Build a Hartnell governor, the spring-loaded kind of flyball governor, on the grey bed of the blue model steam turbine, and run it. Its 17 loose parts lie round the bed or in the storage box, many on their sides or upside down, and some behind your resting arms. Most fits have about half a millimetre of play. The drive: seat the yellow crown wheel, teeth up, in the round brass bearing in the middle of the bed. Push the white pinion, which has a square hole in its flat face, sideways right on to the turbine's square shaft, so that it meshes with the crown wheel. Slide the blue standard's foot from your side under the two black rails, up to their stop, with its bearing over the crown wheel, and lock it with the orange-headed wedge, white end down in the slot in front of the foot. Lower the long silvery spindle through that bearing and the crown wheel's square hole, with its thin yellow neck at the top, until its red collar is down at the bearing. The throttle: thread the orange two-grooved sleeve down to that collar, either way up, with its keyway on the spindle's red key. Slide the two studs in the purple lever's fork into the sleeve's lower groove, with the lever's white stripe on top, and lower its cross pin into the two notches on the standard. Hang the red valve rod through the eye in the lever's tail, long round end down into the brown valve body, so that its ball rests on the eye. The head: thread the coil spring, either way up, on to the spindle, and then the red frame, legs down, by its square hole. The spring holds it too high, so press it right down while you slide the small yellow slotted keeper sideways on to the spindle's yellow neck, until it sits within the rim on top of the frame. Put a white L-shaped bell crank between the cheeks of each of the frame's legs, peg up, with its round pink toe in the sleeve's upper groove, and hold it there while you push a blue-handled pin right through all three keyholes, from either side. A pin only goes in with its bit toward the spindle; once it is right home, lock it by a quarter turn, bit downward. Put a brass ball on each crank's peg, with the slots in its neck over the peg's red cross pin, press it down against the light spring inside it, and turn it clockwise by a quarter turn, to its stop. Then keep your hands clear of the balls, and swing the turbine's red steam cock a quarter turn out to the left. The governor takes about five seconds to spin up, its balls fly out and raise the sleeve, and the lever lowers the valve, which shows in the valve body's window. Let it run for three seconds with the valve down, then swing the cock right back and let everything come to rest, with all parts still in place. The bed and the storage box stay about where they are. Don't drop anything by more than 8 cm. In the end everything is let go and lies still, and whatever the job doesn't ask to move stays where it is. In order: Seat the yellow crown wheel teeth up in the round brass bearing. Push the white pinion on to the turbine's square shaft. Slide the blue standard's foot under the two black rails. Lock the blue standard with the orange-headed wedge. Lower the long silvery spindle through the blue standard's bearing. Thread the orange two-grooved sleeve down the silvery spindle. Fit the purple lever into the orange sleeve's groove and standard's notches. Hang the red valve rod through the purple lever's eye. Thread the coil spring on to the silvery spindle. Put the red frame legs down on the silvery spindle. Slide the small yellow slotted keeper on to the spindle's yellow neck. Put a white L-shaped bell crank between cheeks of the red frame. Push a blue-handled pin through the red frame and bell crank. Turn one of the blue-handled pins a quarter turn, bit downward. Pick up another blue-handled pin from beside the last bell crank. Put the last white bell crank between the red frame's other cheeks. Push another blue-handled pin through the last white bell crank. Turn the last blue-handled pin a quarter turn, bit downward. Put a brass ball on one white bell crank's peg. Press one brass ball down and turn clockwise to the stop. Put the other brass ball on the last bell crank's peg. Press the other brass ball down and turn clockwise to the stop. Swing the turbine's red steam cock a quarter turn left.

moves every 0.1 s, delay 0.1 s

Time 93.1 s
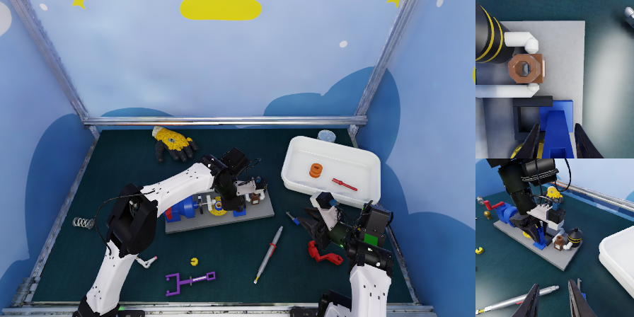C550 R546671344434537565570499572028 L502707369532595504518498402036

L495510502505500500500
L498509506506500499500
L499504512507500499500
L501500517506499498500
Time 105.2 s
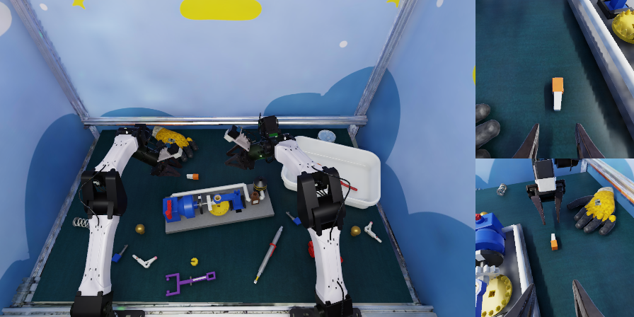C550 R488687405413548510515507599037 L445710408575566498496500400037

R470534510502496498500
R471533509502496498500
R473531508502497498500
R478529506502498498500
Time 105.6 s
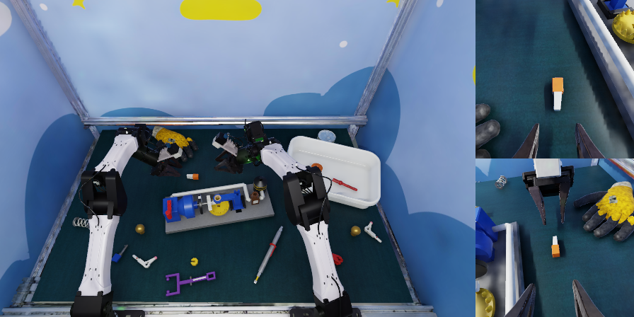C550 R478697406413549504509508599037 L445710408575566498496500400037

R482526505502499498500
R485523506502499498500
R487519507
R491516507
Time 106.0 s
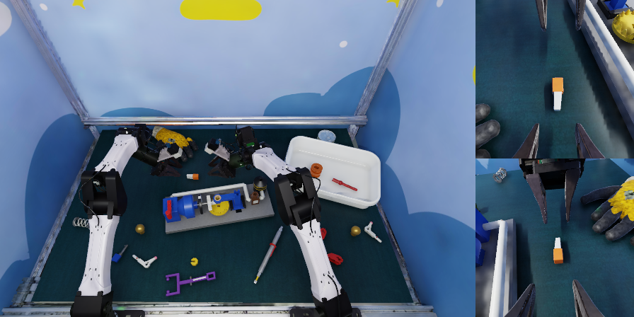C550 R472704406413550501506507600037 L445710408575566498496500400037

R494515505
R495515506
R495515506
R494517506
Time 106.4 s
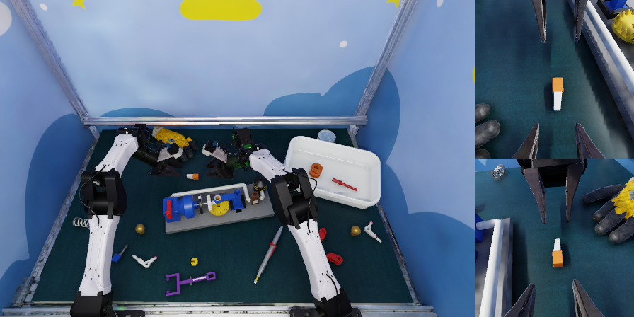C550 R470706406413550501505506600037 L445710408575566498496500400037

R494517505
R495515505
R497512505
R498509506
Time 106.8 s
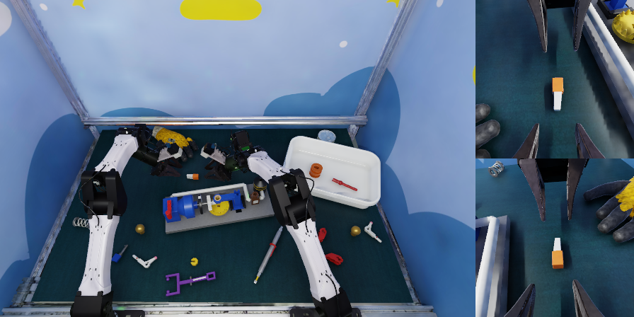C550 R468709406413550501505506600037 L445710408575566498496500400037

R499509505
R499509505
R499509505
R499509505
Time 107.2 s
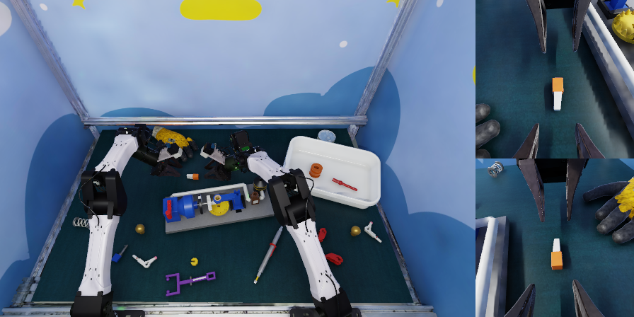C550 R468709407413550502505506600037 L445710408575566498496500400037

R500508504
R500505502
hold
hold
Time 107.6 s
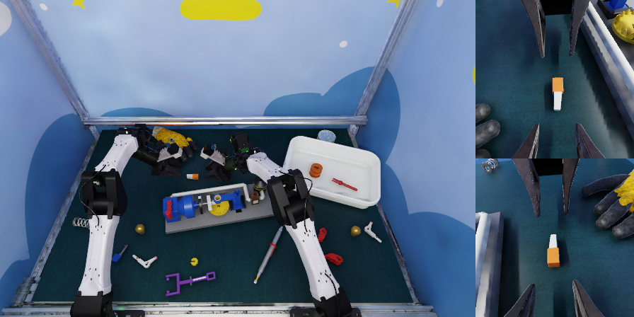C550 R468711407414551503507506600037 L445710408575566498496500400037

hold
hold
hold
R496502499502499501500
R492506498505498501500
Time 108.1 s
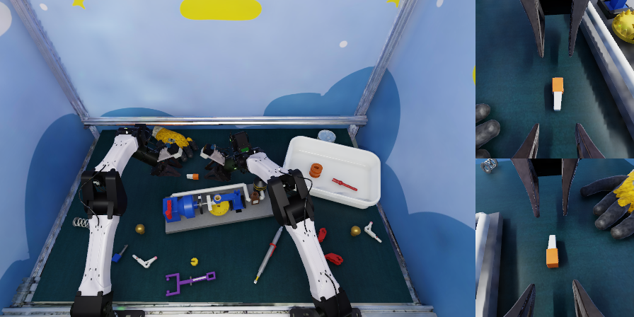C550 R468711408414551503507505600037 L445710408575566498496500400037

R489509498508497501500
R489514496508497501500
R489516497506498500500
R489517500504499500500
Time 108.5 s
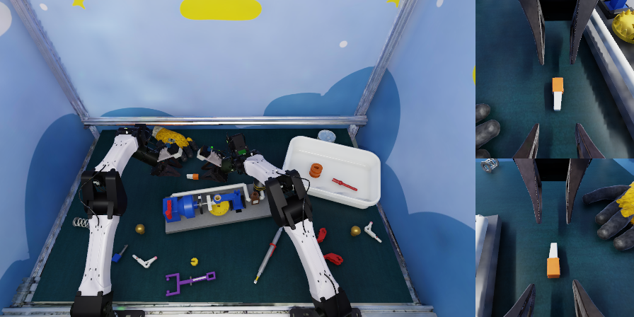C550 R464712407413549504504499600037 L445710408575566498496500400037

R489516501
R490513502
R491507503
R492502504
